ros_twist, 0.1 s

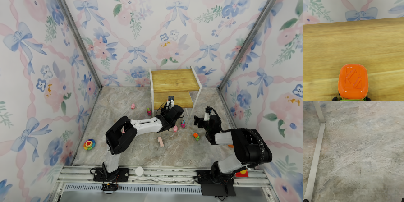R 377 -298 62, 89 4 -45, 3 -100 -3, 93. L 397 -42 177, 94 -4 -35, -5 -100 -1, 26. Camera -127 61 869, 63 2 -78, 2 -100 -1

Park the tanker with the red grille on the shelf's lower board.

right_twist: {linear: {x: 0.000, y: 0.000, z: 0.000}, angular: {x: 0.00, y: 0.00, z: 0.00}}
right_gripper: {position: 0.093}
left_twist: {linear: {x: 0.002, y: -0.001, z: -0.004}, angular: {x: 0.00, y: 0.00, z: 0.00}}
left_gripper: {position: 0.022}
